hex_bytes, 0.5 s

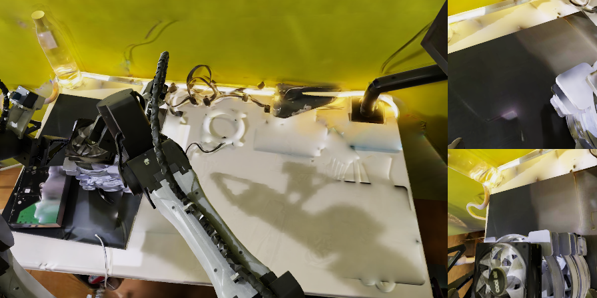R -195 583 397, -43 60 67, 78 63 -6, 88. L -378 655 437, 41 63 66, 85 1 -53, 79. Camera 754, 0 85 52, 100 0 0

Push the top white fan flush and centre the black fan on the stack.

8008008008008008000EB82285F82280380D80323D
